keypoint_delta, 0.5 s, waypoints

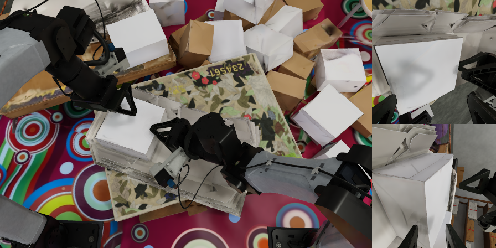R -72 607 201, -84 38 38, -34 -92 18, 35. L -162 560 242, 42 89 -17, 84 -45 -30, 92. Camera 703, -1 94 34, 100 1 0

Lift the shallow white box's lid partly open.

R500501500497489502504510497 L500500500499500501499500501
